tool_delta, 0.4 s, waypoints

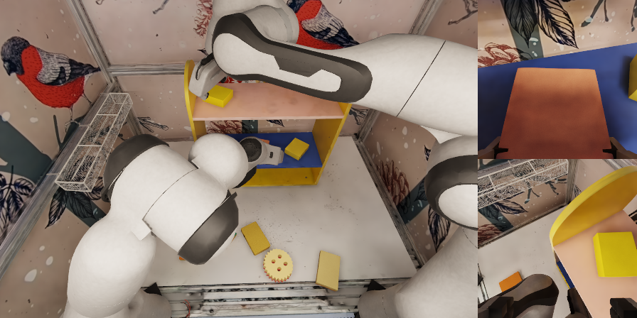R -71 352 552, -30 94 16, 49 0 87, 77. L 67 702 617, 15 77 62, 97 0 -24, 58. Camera 894, -1 77 64, 100 1 0

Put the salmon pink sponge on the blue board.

R500500500500500500501 L518499531500500500497
